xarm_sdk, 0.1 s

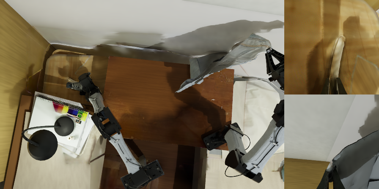R 256 -352 515, 100 6 -3, -2 -16 -99, 9. L 630 355 -175, 56 41 -72, 78 -55 29, 13. Camera 208 132 1248, 14 -7 -99, -43 -90 0
right.set_servo_cartesian([256.5, -352.0, 515.2, -91.8, -9.0, -86.4])
right.set_gripper_position(81)
left.set_servo_cartesian([629.7, 355.3, -175.2, 157.8, -38.9, 69.0])
left.set_gripper_position(122)

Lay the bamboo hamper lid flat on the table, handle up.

right.set_servo_cartesian([256.7, -351.9, 515.2, -91.8, -9.0, -86.4])
right.set_gripper_position(0)
left.set_servo_cartesian([641.7, 346.2, -149.2, 155.8, -39.0, 67.6])
left.set_gripper_position(0)
